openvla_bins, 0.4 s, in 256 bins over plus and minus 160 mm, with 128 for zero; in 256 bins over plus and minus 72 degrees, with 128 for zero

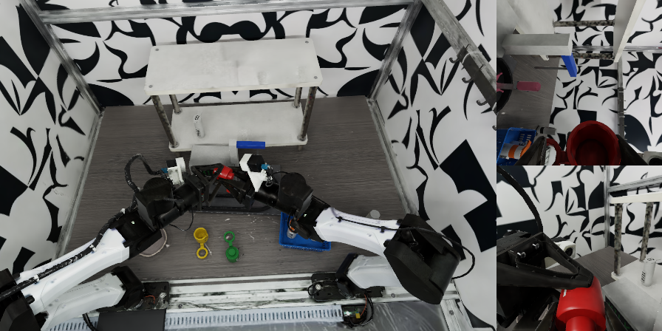R -53 26 766, -90 -37 23, 43 -71 56, 39. L -79 24 776, 70 -51 50, 11 -62 -78, 61. Camera 933, -2 -53 -85

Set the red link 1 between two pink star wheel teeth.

128 129 128 128 128 128 73 129 129 128 128 128 128 166
